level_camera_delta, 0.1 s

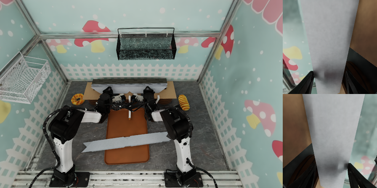R 48 774 652, -3 20 98, -1 -98 20, 59. L -219 774 647, -2 20 98, 1 98 -20, 59. Camera 894, 0 78 63, 100 0 0

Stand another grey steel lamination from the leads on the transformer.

R499497510504501499495 L500496511505499501495
